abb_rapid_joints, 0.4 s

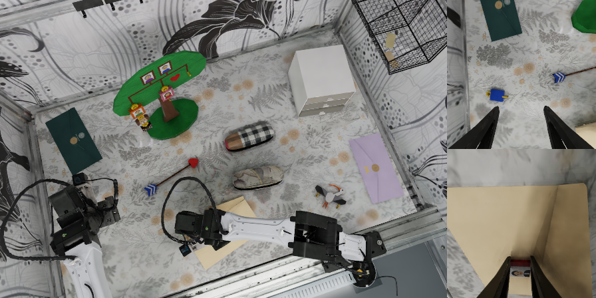R joints 64 127 97 -61 0 -40, 181 70 16, 0 -2 -100, 97 25 0, 31. L joints 11 85 67 -51 6 11, 329 361 142, 37 0 -93, 0 -100 0, 67. Camera 116 69 1112, 27 -9 -96, -31 -95 0
T_ROB_R: MoveAbsJ [64.5,126.9,96.9,-60.6,0.5,-40.1], vmax, fine, tool0;
T_ROB_R: g_MoveTo 30.7;
T_ROB_L: MoveAbsJ [11.3,85.1,67.4,-51.4,5.6,10.9], vmax, fine, tool0;
T_ROB_L: g_MoveTo 67.4;

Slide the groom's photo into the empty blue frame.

T_ROB_R: MoveAbsJ [64.4,124.5,102.9,-69.2,0.1,-40.1], vmax, fine, tool0;
T_ROB_R: g_MoveTo 0.0;
T_ROB_L: MoveAbsJ [18.4,98.2,77.0,-61.6,4.9,21.8], vmax, fine, tool0;
T_ROB_L: g_MoveTo 68.4;
